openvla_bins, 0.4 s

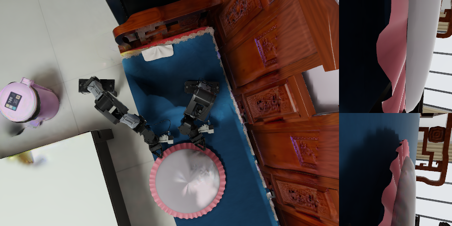R 183 189 1261, 51 83 23, 14 19 -97, 74. L -47 245 1267, 46 86 24, 14 20 -97, 4. Camera 1319, 0 -4 -100

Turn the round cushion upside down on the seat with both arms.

127 130 129 129 129 129 205 128 128 128 128 128 128 0
